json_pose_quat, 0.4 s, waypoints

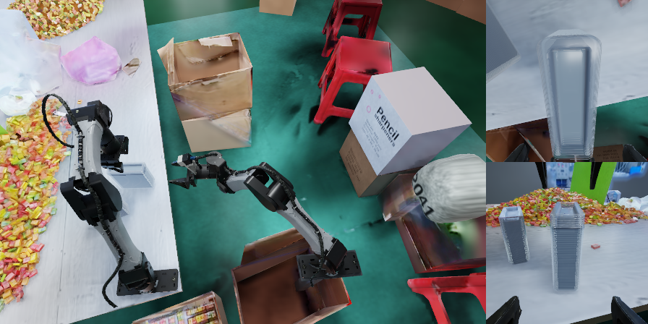R 374 224 94, 6 100 0, 100 -6 1, 75. L 387 384 184, 0 -1 -100, 100 -8 1, 74. Camera -146 -20 990, 52 -3 -86, -9 -100 -2
{"right": {"position": [0.374, 0.224, 0.094], "rotation": [0.482, -0.515, -0.486, -0.517], "gripper": 0.075}, "left": {"position": [0.387, 0.384, 0.184], "rotation": [0.005, 0.736, 0.677, -0.001], "gripper": 0.074}}

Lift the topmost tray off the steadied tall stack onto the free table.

{"right": {"position": [0.380, 0.273, 0.077], "rotation": [0.479, -0.530, -0.481, -0.508], "gripper": 0.074}, "left": {"rotation": [0.004, 0.736, 0.677, 0.000]}}
